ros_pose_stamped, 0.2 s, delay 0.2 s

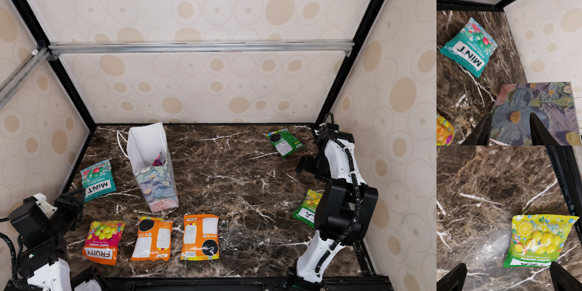R 341 -416 125, 7 -5 -100, -51 -86 0, 93. L 237 368 204, 91 1 -42, 39 -35 85, 41. Camera -129 -57 884, 64 -1 -77, -1 -100 0
right_pose: {position: {x: 0.3407, y: -0.4163, z: 0.1248}, orientation: {x: 0.963, y: -0.266, z: 0.043, w: 0.014}}
right_gripper: {position: 0.0929}
left_pose: {position: {x: 0.2368, y: 0.3684, z: 0.2040}, orientation: {x: 0.689, y: 0.483, z: 0.444, w: 0.306}}
left_gripper: {position: 0.0408}

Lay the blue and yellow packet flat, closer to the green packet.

right_pose: {position: {x: 0.2997, y: -0.4196, z: 0.1175}, orientation: {x: 0.950, y: -0.311, z: -0.011, w: 0.035}}
right_gripper: {position: 0.0940}
left_pose: {position: {x: 0.2369, y: 0.3684, z: 0.2039}, orientation: {x: 0.689, y: 0.483, z: 0.445, w: 0.306}}
left_gripper: {position: 0.0420}
